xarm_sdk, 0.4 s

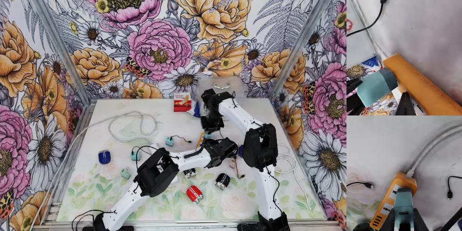R 438 -133 85, 8 7 -99, 9 -99 -6, 26. L 387 -116 43, 78 4 -63, -62 25 -74, 0. Camera -130 51 881, 65 -1 -76, -2 -100 0
right.set_servo_cartesian([437.9, -132.5, 85.3, -176.7, -5.0, 5.1])
right.set_gripper_position(245)
left.set_servo_cartesian([386.7, -116.0, 42.9, -130.2, 12.7, -97.3])
left.set_gripper_position(0)

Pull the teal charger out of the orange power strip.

right.set_servo_cartesian([437.0, -133.2, 66.1, -177.3, -3.0, -5.6])
right.set_gripper_position(0)
left.set_servo_cartesian([384.4, -114.1, 26.1, -132.5, 13.4, -98.9])
